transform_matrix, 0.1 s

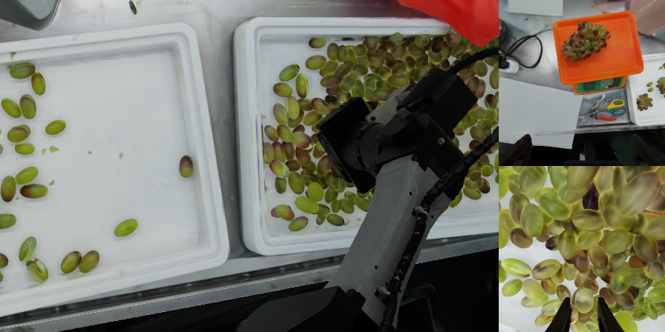R 363 -581 58, 6 -9 -99, -83 -55 0, 27. L 275 254 385, 47 -1 -88, 0 -100 2, 93. Camera 377 -51 1054, -4 -38 -92, -4 -92 39
right matrix: 0.550 -0.833 0.057 0.363 -0.828 -0.553 -0.089 -0.581 0.106 0.002 -0.994 0.058; gripper: 0.027
left matrix: 0.883 0.002 0.470 0.275 0.009 -1.000 -0.014 0.254 0.470 0.017 -0.883 0.385; gripper: 0.093

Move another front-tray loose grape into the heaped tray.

right matrix: 0.557 -0.829 0.053 0.360 -0.825 -0.559 -0.077 -0.577 0.093 -0.001 -0.996 0.078; gripper: 0.028
left matrix: 0.883 0.001 0.470 0.275 0.009 -1.000 -0.015 0.254 0.470 0.017 -0.883 0.385
